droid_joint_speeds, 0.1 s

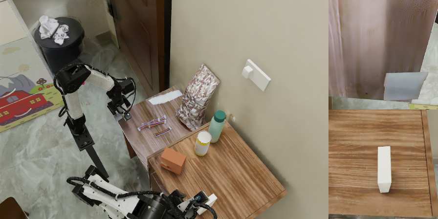R joints -60 74 91 -81 -39 -52, 220 -416 401, 71 3 -70, 4 -100 0, 93. L joints 5 98 41 -32 0 90, 244 273 52, 1 1 -100, -100 -8 -2, 66. Camera 46 -520 1285, 28 46 -84, 85 -52 0

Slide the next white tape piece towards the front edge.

[0.00, 0.00, 0.00, 0.00, 0.00, 0.00, 0.00, 0.01, 0.22, 0.45, -0.22, 0.02, -0.71, 0.30]
